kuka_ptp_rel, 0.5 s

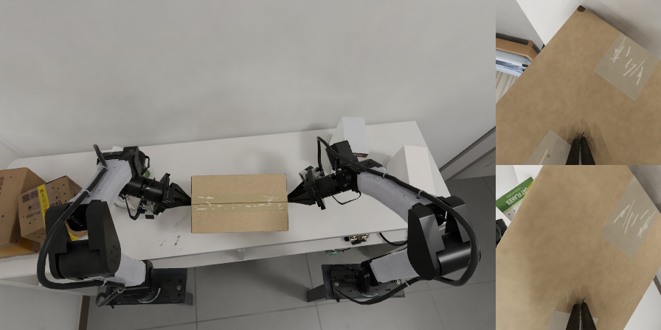R joints 15 88 47 -36 -63 51, 219 -92 135, -14 89 -43, -53 -44 -73, 0. L joints 5 90 54 -71 54 -89, 213 190 135, -10 -82 -57, 96 7 -27, 0. Camera -83 45 920, 46 -3 -89, -3 -100 2

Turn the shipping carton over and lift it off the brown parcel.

R: PTP_REL {A1 -0.46, A2 -3.74, A3 8.36, A4 -13.85, A5 1.37, A6 1.35}
L: PTP_REL {A1 1.54, A2 -6.41, A3 6.29, A4 -9.27, A5 0.73, A6 -5.28}
